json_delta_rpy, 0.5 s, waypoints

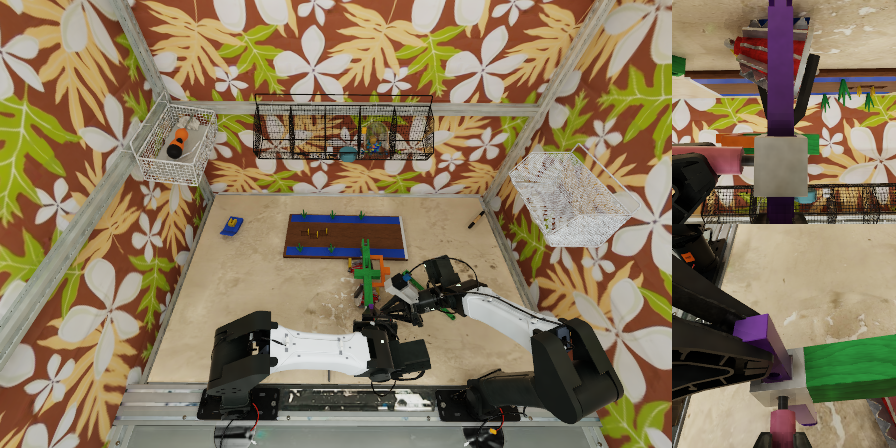R 199 -73 118, -10 90 -43, 97 -1 -26, 11. L 190 -32 148, 87 -1 -50, 2 100 1, 12. Camera -109 64 874, 63 0 -78, 0 -100 1

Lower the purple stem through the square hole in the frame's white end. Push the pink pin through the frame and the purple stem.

{"right": {"position": {"x": 1.0, "y": 20.0, "z": 9.8}, "rotation": {"roll": 2.0, "pitch": -2.0, "yaw": 1.3}, "grip": 0.00}, "left": {"position": {"x": -5.8, "y": -25.3, "z": 6.9}, "rotation": {"roll": -8.3, "pitch": 1.0, "yaw": -1.1}, "grip": 0.00}}
